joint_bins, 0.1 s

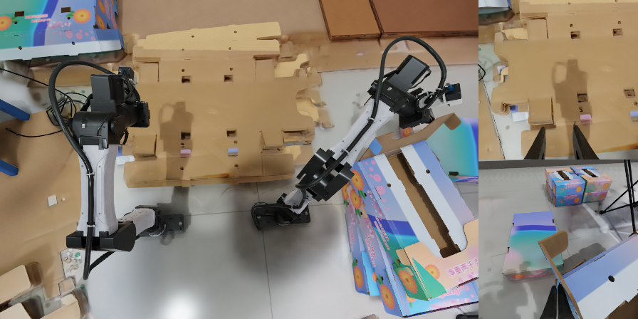R joints -47 93 101 -50 53 34, 177 -615 368, -27 -87 -40, -96 29 3, 0. L joints -6 70 94 -76 0 0, 279 201 344, 63 -7 -78, -10 -99 0, 25. Camera -151 -29 1017, 36 -6 -93, -8 -100 3

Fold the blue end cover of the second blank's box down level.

125 125 125 131 125 125 0 128 128 128 128 128 128 71
